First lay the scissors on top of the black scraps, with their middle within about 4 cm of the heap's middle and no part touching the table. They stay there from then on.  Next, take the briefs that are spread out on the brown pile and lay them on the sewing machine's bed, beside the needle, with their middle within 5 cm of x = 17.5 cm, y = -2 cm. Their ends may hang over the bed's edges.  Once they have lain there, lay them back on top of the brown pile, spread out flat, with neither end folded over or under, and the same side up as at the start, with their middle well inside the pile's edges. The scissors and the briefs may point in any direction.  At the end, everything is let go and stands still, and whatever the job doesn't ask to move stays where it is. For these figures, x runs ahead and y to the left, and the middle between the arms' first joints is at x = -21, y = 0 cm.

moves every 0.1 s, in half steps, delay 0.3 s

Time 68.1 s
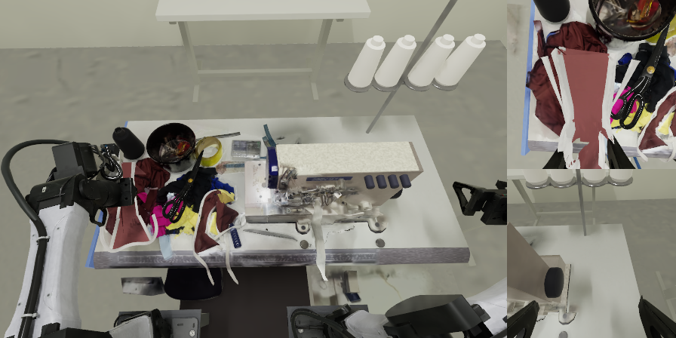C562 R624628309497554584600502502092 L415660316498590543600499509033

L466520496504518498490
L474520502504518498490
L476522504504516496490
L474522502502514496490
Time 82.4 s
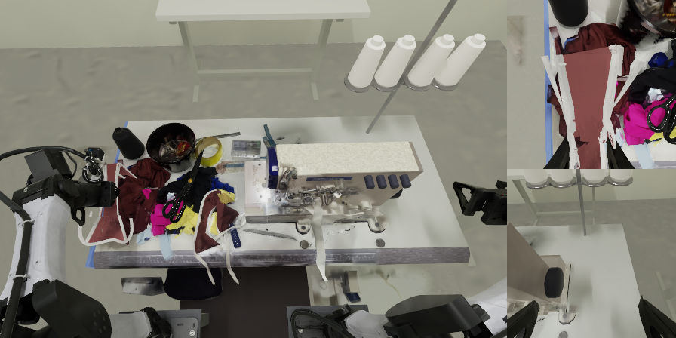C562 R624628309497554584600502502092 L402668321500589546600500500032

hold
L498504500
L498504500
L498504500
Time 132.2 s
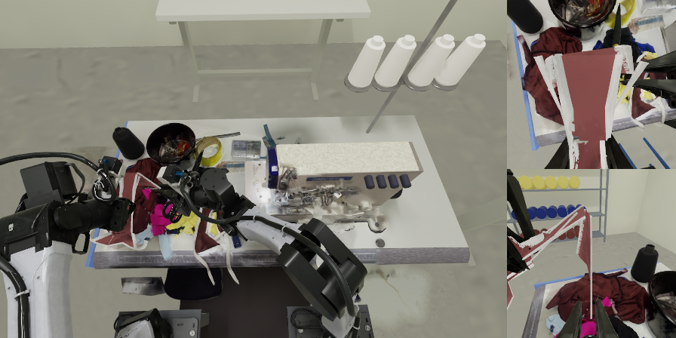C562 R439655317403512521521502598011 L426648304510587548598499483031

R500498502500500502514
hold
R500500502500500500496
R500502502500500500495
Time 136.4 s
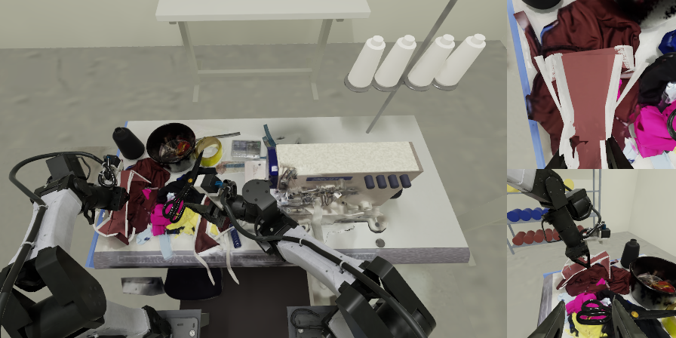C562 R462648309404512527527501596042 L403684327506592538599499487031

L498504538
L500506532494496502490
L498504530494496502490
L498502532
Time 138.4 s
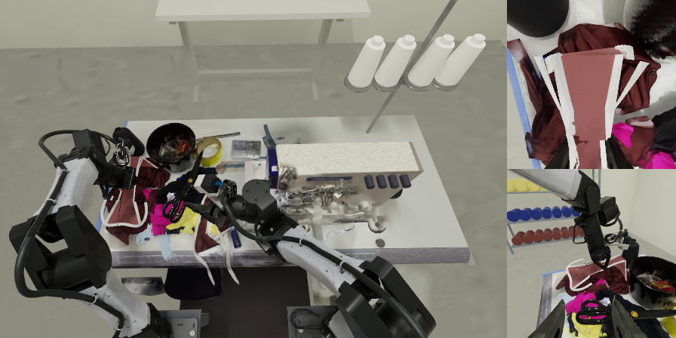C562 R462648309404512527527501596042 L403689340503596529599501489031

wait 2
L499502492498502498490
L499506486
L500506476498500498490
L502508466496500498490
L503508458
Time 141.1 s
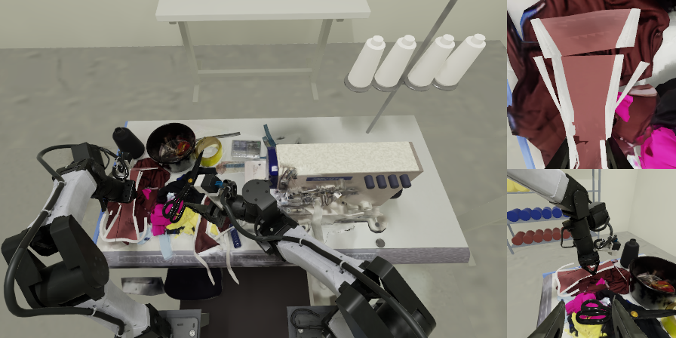C562 R462648309404512527527501596042 L404692328503597523600499491031

hold
hold
L499506488494500500490
L500510476488500501490
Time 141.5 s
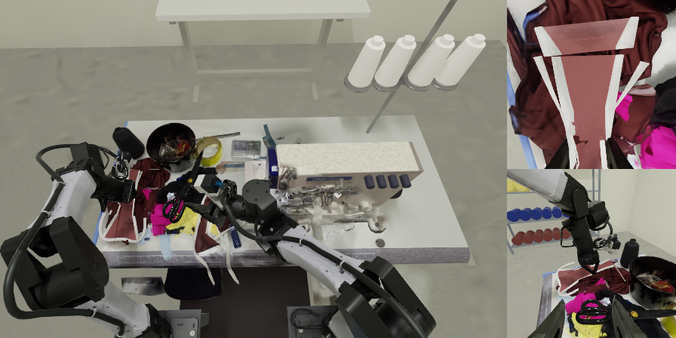C562 R462648309404512527527501596042 L404691328503597524600500490031

L500518466482500501490
L499522460480500501490
L498528462478502503490
L498530466476500504490
L498528472478500501490
L499532482478500501490
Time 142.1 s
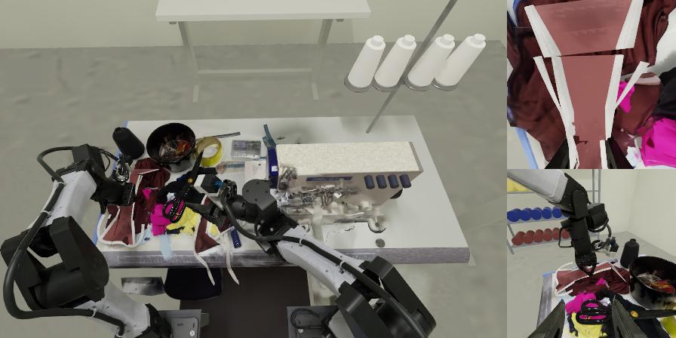C562 R462648309404512527527501596042 L403693324502598517599500490031

L499536490480500499490
L500536496480500501490
L498530506482500501490
L497526512484500501490
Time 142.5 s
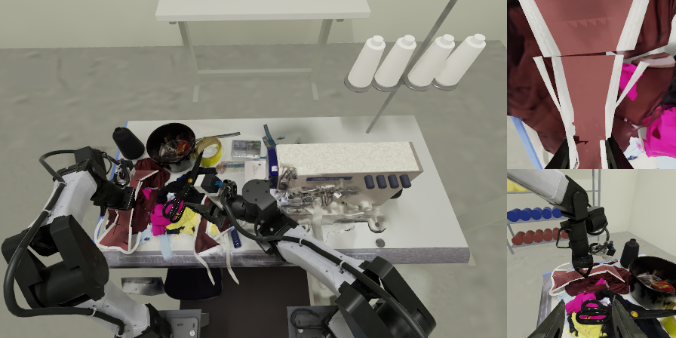C562 R462648309404512527527501596042 L403695320501600508600500490031

L501522514488500501490
L503518510490500501490
L505514508492500501490
L505512508494500500490
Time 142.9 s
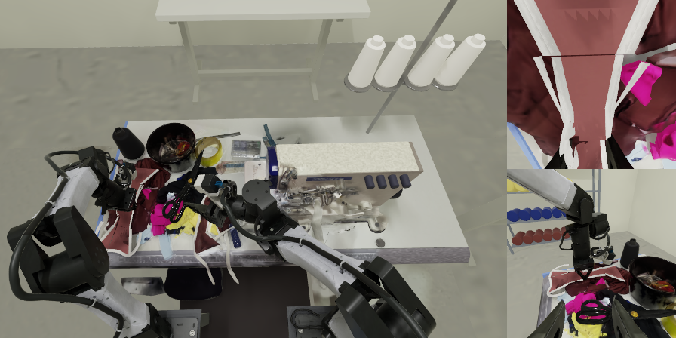C562 R462648309404512527527501596042 L402698320500600502599500490031

L507514508
L506514506494500498490
L506512504
L502508502
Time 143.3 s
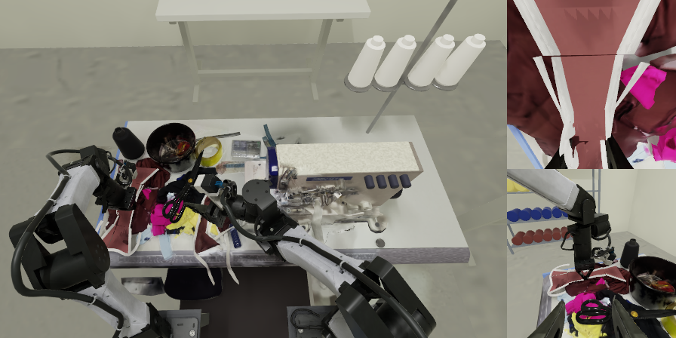C562 R462648309404512527527501596042 L402698321500600501599501489031

L502504502
L502502502
L502502502
hold
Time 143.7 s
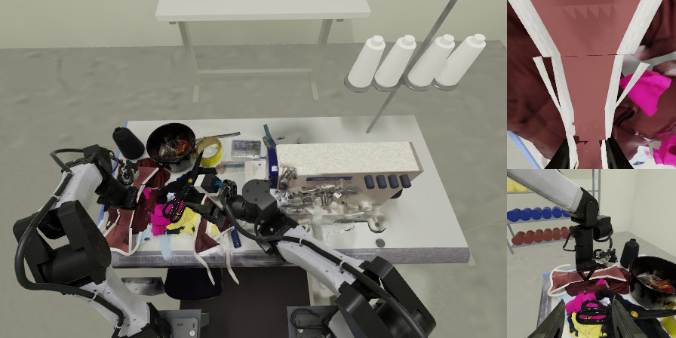C562 R462648309404512527527501596042 L402699321499600499599500489031

hold
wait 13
L502502500500500500523
L502502500500500500523
L502500498500500500514
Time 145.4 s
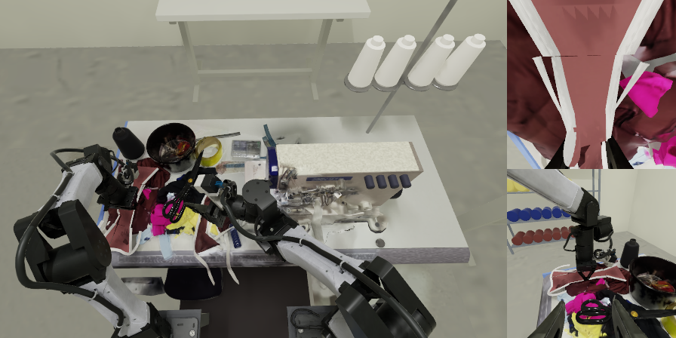C562 R462648309404512527527501596042 L402700321500600499599500490031

hold
L498498496
L498498496
L498470496
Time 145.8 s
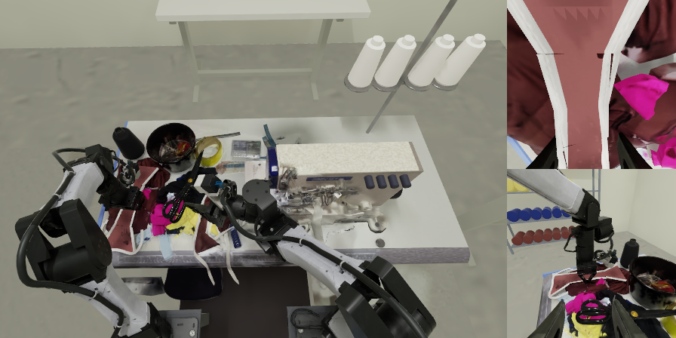C562 R462648309404512527527501596042 L403700321500600498599500489052

L498442496
L496408498508496501500
L491382511520496505500
L492356507532492504500
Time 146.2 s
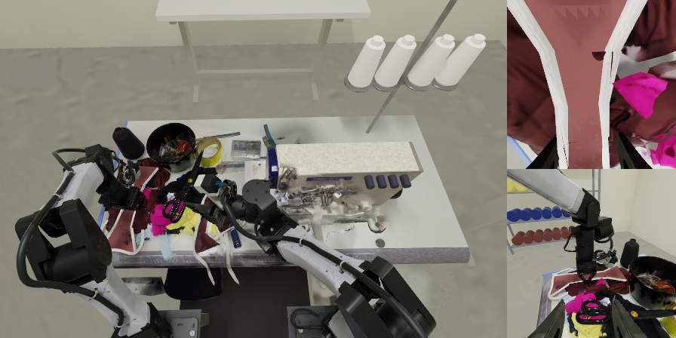C562 R462648309404512527527501596042 L404699319502600494599498489052

L496342502542490503500
L496338494546488503500
L497340488546486501500
L497388492532490500500
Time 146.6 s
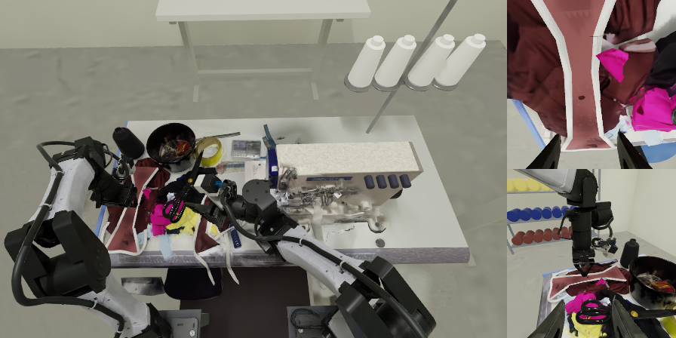C562 R462648309404512527527501596042 L405682319502600503600498491052

L496434498520494501500
L494470500510496499500
L494480496506496502500
L492480497506496502500
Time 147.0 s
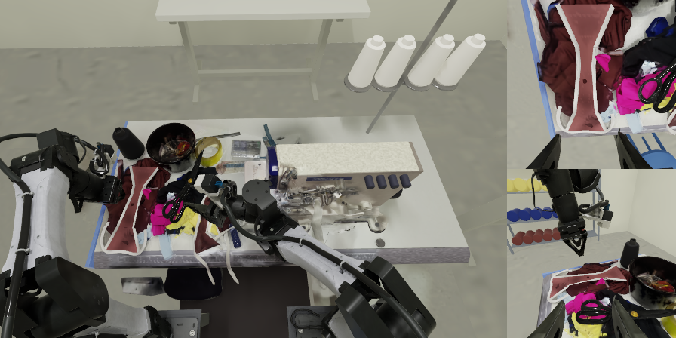C562 R462648309404512527527501596042 L405665317501598520600500495052

L492480497504496502500
L492482497
L494482500506498504500
L496484502
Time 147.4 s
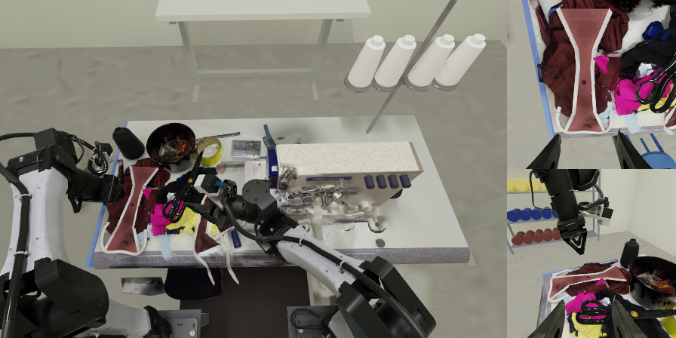C562 R462648309404512527527501596042 L405665317502598521600499496052

L498490502
L498498502
hold
hold
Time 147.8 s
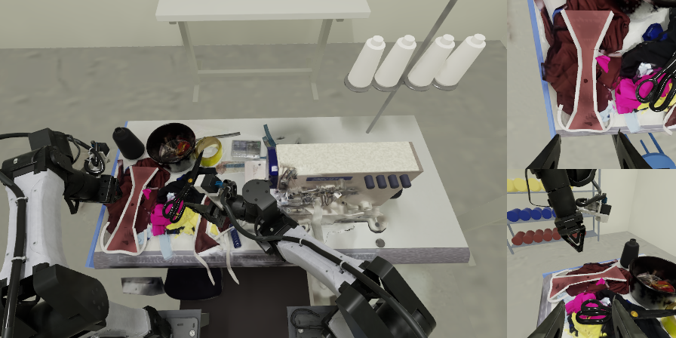C562 R462648309404512527527501596042 L405662317501597523600499497052

hold
hold
hold
hold
hold
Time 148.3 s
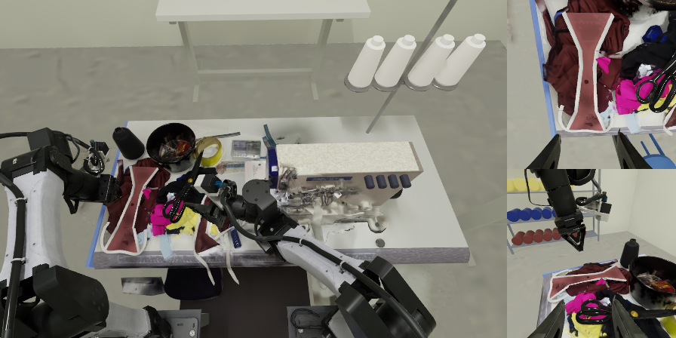C562 R462648309404512527527501596042 L405662317501597523600500497052

hold
hold
hold
hold
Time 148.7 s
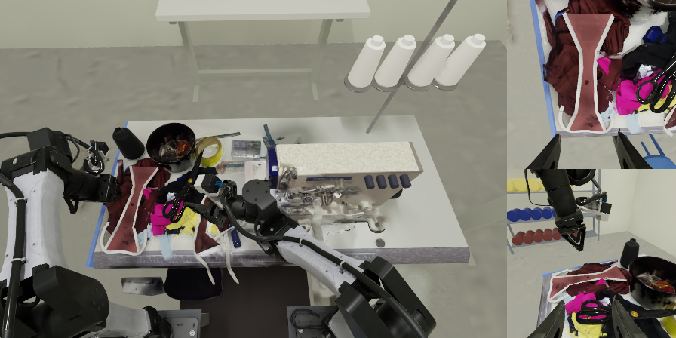C562 R462648309404512527527501596042 L405662317501597524600500497052

hold
hold
hold
hold
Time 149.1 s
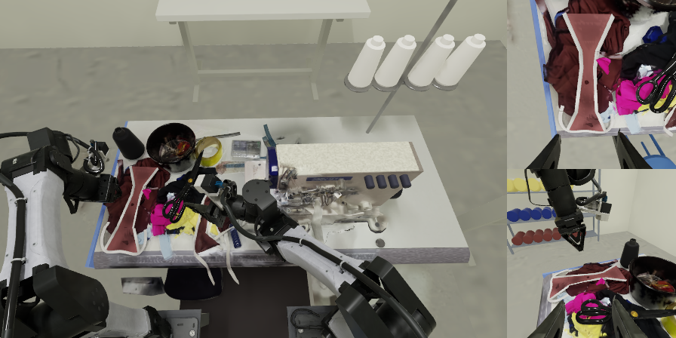C562 R462648309404512527527501596042 L405662317501597524600500497052

done
